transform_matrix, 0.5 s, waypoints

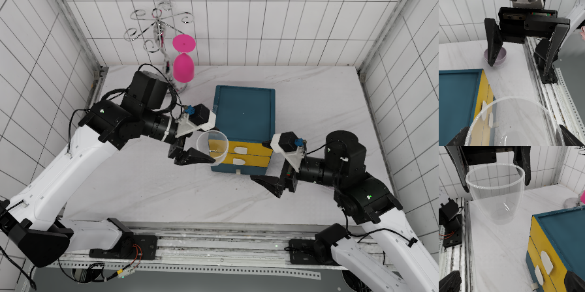R 165 -94 286, 31 90 -30, 94 -33 -2, 94. L 185 26 325, -8 -87 -48, -100 9 -1, 75. Camera -120 -13 870, 49 3 -87, 3 -100 -2
right matrix: 0.114 0.942 0.315 0.165 0.275 -0.335 0.901 -0.094 0.955 -0.017 -0.297 0.286; gripper: 0.094
left matrix: -0.058 -0.995 -0.076 0.185 -0.477 0.094 -0.874 0.026 0.877 -0.015 -0.481 0.325; gripper: 0.075

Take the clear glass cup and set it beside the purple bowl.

right matrix: 0.098 0.941 0.324 0.165 0.261 -0.338 0.904 -0.093 0.960 -0.004 -0.279 0.288
left matrix: -0.047 -0.992 -0.115 0.179 -0.456 0.124 -0.881 0.024 0.889 0.010 -0.458 0.328; gripper: 0.069
